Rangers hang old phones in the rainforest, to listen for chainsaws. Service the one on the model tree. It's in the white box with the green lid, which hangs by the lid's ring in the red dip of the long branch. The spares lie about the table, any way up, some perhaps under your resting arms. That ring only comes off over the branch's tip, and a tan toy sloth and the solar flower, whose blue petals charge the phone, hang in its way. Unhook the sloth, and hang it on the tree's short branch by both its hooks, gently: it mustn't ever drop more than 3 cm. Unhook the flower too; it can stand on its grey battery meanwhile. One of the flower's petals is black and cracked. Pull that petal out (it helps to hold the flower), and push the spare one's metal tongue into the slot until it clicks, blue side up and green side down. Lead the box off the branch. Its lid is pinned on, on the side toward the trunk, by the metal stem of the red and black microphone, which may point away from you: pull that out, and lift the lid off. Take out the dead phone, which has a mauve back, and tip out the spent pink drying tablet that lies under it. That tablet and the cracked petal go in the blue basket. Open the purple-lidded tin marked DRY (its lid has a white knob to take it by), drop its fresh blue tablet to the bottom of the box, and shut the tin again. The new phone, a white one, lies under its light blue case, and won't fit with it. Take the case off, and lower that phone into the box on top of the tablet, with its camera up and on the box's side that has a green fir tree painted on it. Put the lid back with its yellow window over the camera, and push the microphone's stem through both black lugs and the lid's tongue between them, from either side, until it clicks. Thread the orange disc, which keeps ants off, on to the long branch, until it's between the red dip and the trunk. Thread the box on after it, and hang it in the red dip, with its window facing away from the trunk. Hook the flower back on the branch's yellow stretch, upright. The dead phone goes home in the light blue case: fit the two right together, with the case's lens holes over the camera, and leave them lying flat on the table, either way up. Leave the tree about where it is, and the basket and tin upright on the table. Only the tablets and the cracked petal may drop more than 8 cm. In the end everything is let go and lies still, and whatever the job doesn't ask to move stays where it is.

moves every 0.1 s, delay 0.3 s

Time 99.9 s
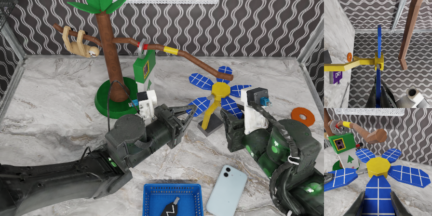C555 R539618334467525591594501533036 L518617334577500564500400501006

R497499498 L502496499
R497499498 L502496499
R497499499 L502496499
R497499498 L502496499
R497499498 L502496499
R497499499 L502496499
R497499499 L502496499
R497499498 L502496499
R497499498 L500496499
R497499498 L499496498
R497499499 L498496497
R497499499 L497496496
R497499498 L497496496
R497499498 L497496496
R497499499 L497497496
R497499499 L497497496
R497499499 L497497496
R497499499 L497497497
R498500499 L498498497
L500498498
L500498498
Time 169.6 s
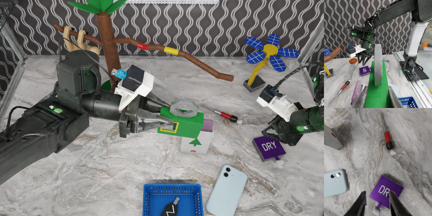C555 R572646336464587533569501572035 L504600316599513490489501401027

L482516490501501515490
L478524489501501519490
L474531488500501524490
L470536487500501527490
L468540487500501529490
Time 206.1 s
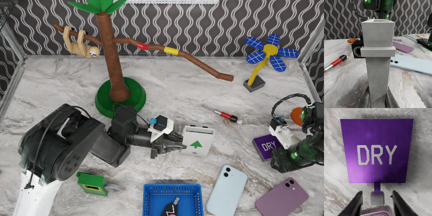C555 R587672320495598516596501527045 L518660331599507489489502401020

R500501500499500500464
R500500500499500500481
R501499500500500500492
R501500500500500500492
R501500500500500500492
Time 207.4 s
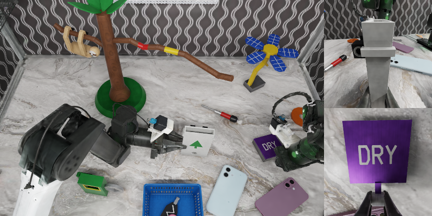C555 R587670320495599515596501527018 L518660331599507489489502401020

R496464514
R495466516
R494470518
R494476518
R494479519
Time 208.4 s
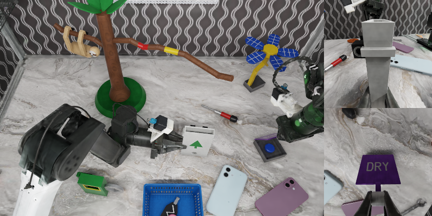C555 R584651333495599516596501528018 L518660331599507489489502401020

R492493526
R493496524
R495497518
R496498515
R497499512
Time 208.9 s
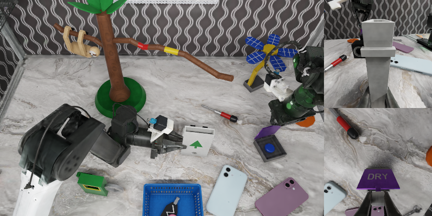C555 R581649344495599515596501528018 L518660331599507489489502401020

R498500511
R499499508
R499499508
R499500509
R498501510
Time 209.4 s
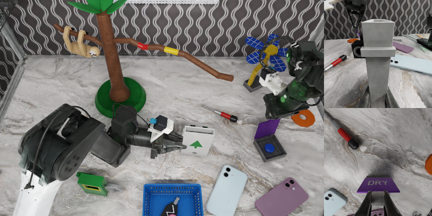C555 R579650349495599515596501528018 L518660331599507489489502401020

R498501510
R499500507
R500499504
R500499502
R500498502
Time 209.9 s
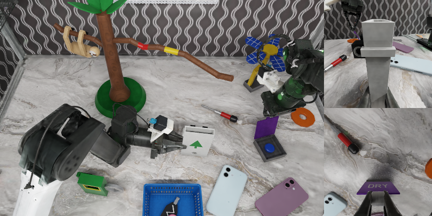C555 R579651351495599515596501528018 L518660331599507489489501401020

R500498502
R501498502
R500498502
R500498502
R500498502
R500498501
R500498501
R500498501
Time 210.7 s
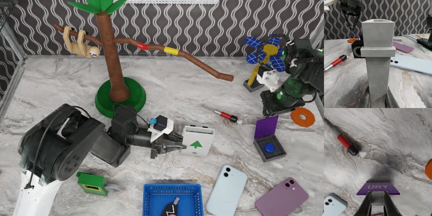C555 R579651352495599515596501527018 L518660331599507489489501401020

hold
R500498501501499500523
R500498501501499500523
R500498501501499500516
hold
hold
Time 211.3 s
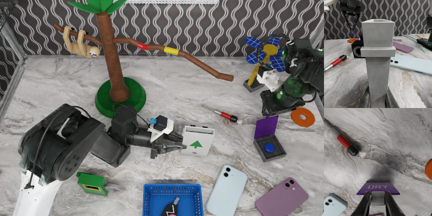C555 R579651352495599516596501527031 L518660331599507489489501401020

hold
R501486494500501500500
R501473488
R501476473499508500500
R501482460499514501500
R501491453498517501500
R502502459496522502500
R503509471496526502500
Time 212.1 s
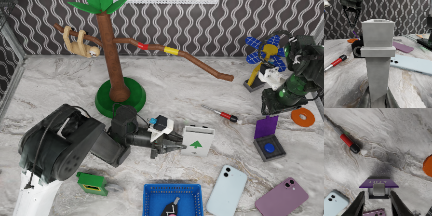C555 R579647349495599516597501525039 L518660331599507489489501401020

R505513481495529502500
R505513487496530502500
R506510491497531502500
R505511491497532502500
R505512491496532502500
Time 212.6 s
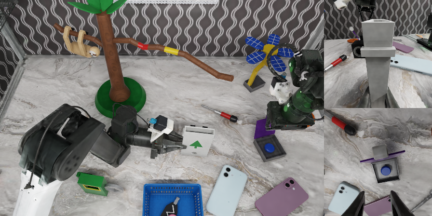C555 R579648337497599511600503500039 L518660331599507489489501401020

R505513491496532502500
R506515492496533502500
R507517492495533502500
R508518493494533502500
R509519494494533502500
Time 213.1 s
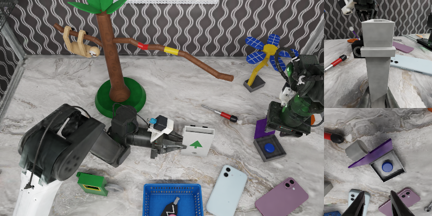C555 R579651335497600509594506466039 L518660331599507489489501401020

R509521494493533502500
R508521494493533502500
R508521495493533502500
R507520495493532502500
R506516495494525502500
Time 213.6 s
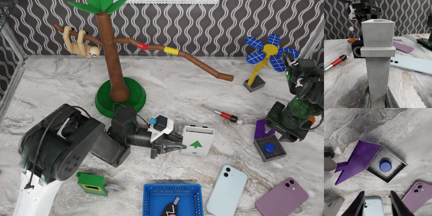C555 R580655334497600506576506435039 L518660331599507489489501401020

R506514496495523502500
R505513496495522502500
R505513497496522502500
R505514498495523502500
R505513498495523502500
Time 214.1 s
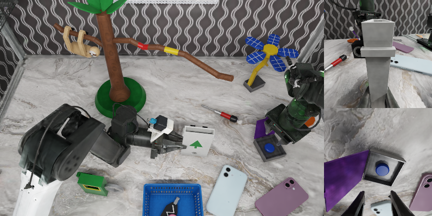C555 R582660334497600502553503415039 L518660331599507489489501401020

R504511497496518502500
R503507498497512502500
R502504499499507501500
R502503498498505501500
R503503498498504501500
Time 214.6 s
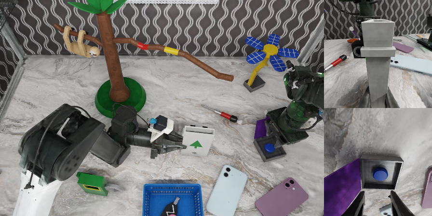C555 R583663334496600499533500406039 L518660331599507489489501401020

R502503497498504501500
R502503496498503501500
R501503496
R500502497
R500502497
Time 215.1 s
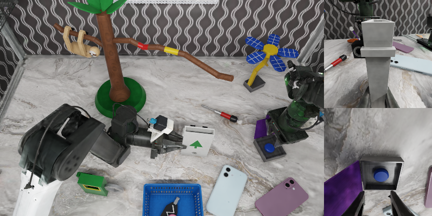C555 R583663335495600499529501404039 L518660331599507489489501401020

R500502497
R500501497
R500501497
R500501498
R500501498
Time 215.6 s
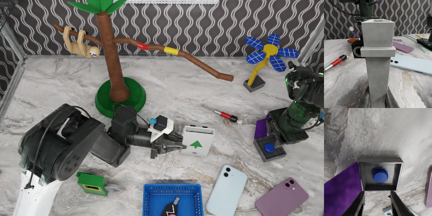C555 R583664334494600498527500404039 L518660331599507489489501401020

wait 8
R500505500
R500510500
R500515500
R501516503
R501512505
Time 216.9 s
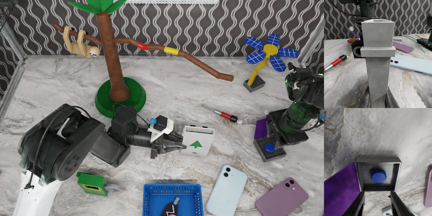C555 R583665333494600497527499404039 L518660331599507489489501401020

R501511506503500499500
R501510506503500499500
R501511505
R501507505
R502507506
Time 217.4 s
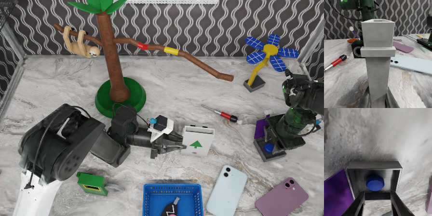C555 R583670332494600496527498404039 L518660331599507489489501401020

R502508505
R502510504
R501510503
R501506504
R501503505
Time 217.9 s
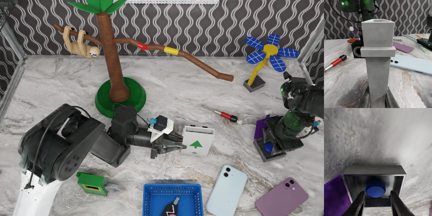C555 R583672332494600497527499404039 L518660331599507489489501401020

R501502505
R501502505
R501502505
R501501504
R501501503
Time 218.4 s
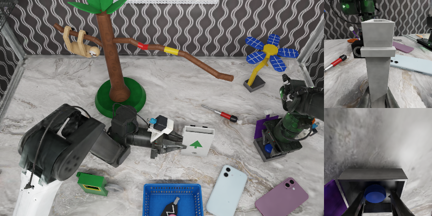C555 R583674332494600497527499404039 L518660331599507489489501401020

R501501503
R501501503
R501501503
R501501503
R501501502
R501501502
R501501502
R501501502
R501501502
R501501502
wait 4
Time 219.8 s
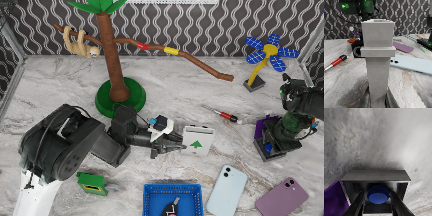C555 R583674333494600498527500404039 L518660331599507489489501401020

R500501500501500500461
R500501500501500500461
R500501499500500500472
R500501499500500500472
R500501499500500500472
R500488499
R500475499
R497462498502499499490
R494451495503498498490
R485447487507493494490
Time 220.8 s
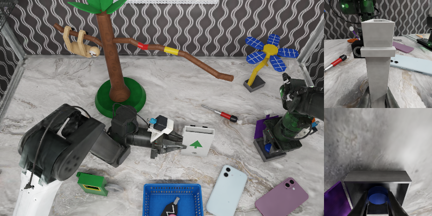C555 R584674333495600498527500404029 L518660331599507489489501401020

R478445482512489490490
R471448479516486487490
R471456476516486486490
R475461480517487485490
R478463483519488484490
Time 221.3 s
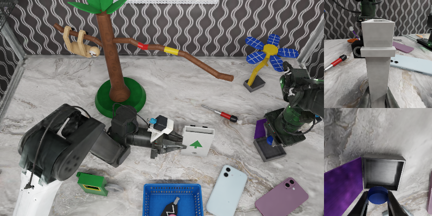C555 R580661333502600508535507406029 L518660331599507489489501401020

R479463485520488484490
R479462486521489484490
R480463489521489484490
R480466491521489484490
R481468493522490484490
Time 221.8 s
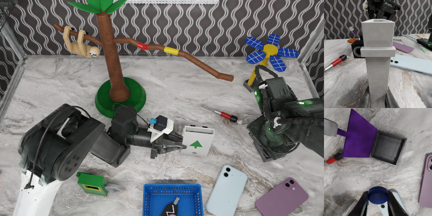C555 R567650326516594530556516419029 L518660331599507489489501401020

R480469496522490484490
R480469499523490484490
R480469502524490485490
R480471504524490485490
R479470505525489485490
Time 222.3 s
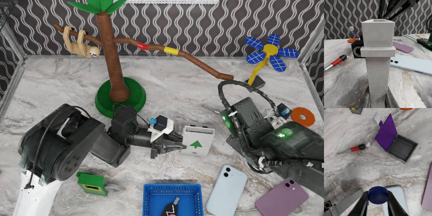C555 R555642323524581554575520437029 L518660331599507489489501401020

R477471508525489485490
R475472510525488485490
R474474513524488485490
R472475513524488485490
R470474514524487485490
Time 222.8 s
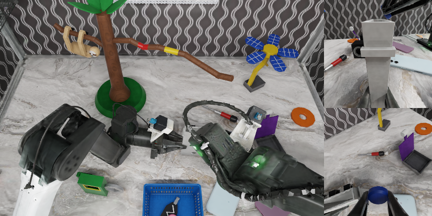C555 R543637324525560576589518457029 L518660331599507489489501401020

R470472513523488486490
R478472510519491491490
R480474508518492494490
R482478506516493495490
R483483505515493495490
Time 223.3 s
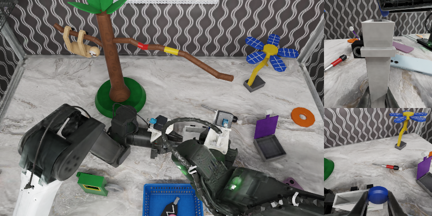C555 R532635328519537591597505478029 L518660331599507489489501401020

R485483504512495497490
R491483502510497501490
R494484500508498503490
R497490498506499504490
R498495497504499503490
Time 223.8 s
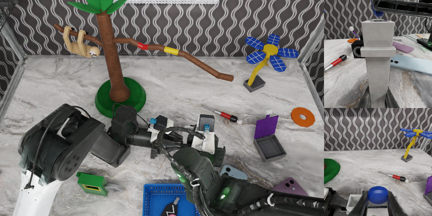C555 R526635331514523596599496487029 L518660331599507489489501401020

R498497497503499503490
R499494497503499503490
R499492497503499503490
R499490497503499503490
R499490497503499503490
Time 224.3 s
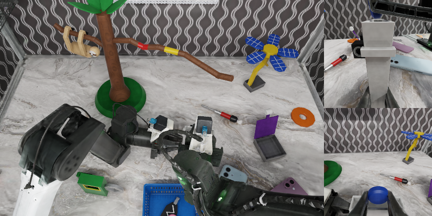C555 R525636331513520597599497487029 L518660331599507489489501401020

R499490497502499503490
R499491497502499503490
R499491498502499502490
R500491498502500502490
R500491499
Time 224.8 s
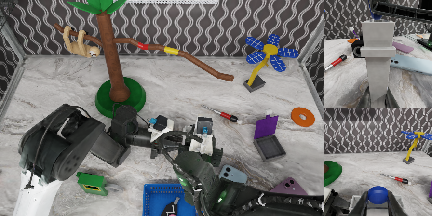C555 R525636331513519597599498488029 L518660331599507489489501401020

R500493500
R500497500
hold
hold
hold
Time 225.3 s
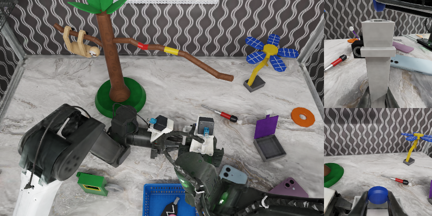C555 R525634331512518598599500488029 L518660331599507489489501401020

R499503501
R499506501
R499507501500501500490
R499511501
R499515501498502499490
R499516501498502499490
R499513500
R499509500
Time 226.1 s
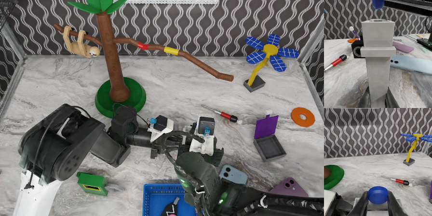C555 R524634331513517598599501487029 L518660331599507489489501401020

R499507500
R499506501
R499507501
R499506501
R499505501
